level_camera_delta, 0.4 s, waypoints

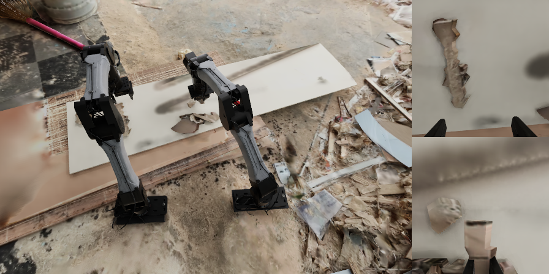R -31 836 640, 0 100 10, 96 -3 29, 16. L -358 746 579, -1 100 3, 95 0 30, 67. Camera 891, -1 88 47, 100 1 0

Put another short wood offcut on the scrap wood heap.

R490478500504499506495 L500500500500500500499
